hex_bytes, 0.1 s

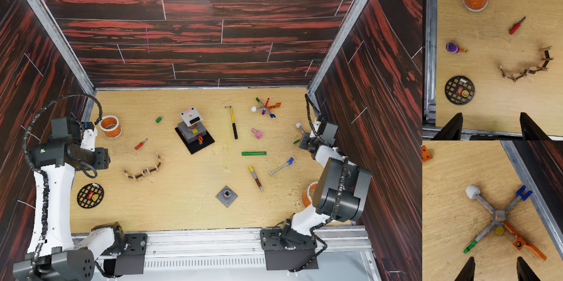R 434 860 505, 19 75 63, 95 1 -30, 43. L -362 708 329, -4 93 36, 99 1 11, 64. Camera 936, 1 86 50, 100 -1 0

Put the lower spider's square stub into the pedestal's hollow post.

80080B8107F68008058A38008008008008008004E5
